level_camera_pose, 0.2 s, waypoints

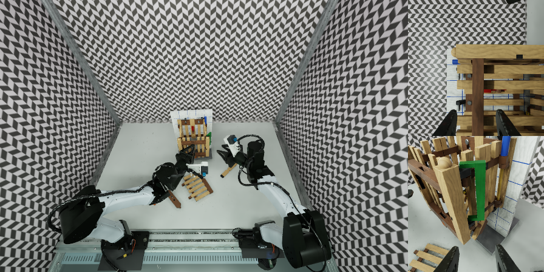R 76 662 459, -72 27 64, 67 2 74, 35. L -58 628 437, 44 0 90, 0 100 1, 38. Camera 887, -1 77 63, 100 1 0
R519665365428527564567502574035 L485657359544500590500600501038

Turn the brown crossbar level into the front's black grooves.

R519665365428527564566501575036 L487659358546509588494600493058
